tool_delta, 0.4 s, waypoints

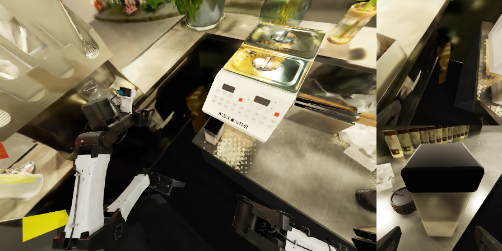R 541 601 -183, 94 30 13, 13 3 -99, 95. L -268 413 315, 26 53 81, 95 1 -32, 95. Camera 734, -14 88 46, 99 16 0

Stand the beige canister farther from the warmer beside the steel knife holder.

R514505514498509498500
